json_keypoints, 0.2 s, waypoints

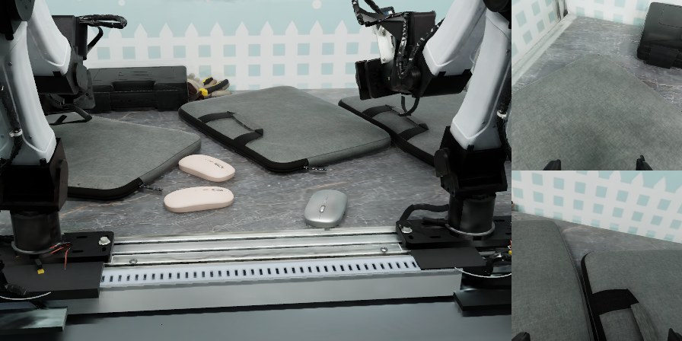R 366 -259 145, 97 6 -25, 10 -98 16, 79. L 354 332 115, 86 30 -42, 32 -95 -1, 46. Camera -865 74 502, 91 -7 -40, -8 -100 0
{"right": {"points": [250.5, -266.1, 175.0, 361.4, -210.4, 137.0, 371.5, -307.4, 152.5]}, "left": {"points": [251.1, 296.5, 165.1, 364.6, 300.8, 114.4, 343.5, 363.0, 115.0]}}

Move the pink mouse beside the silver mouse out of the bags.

{"right": {"points": [257.6, -236.2, 194.9, 353.0, -170.7, 136.7, 374.9, -265.5, 148.2]}, "left": {"points": [240.3, 301.0, 178.9, 343.6, 307.0, 110.0, 319.3, 366.9, 109.1]}}
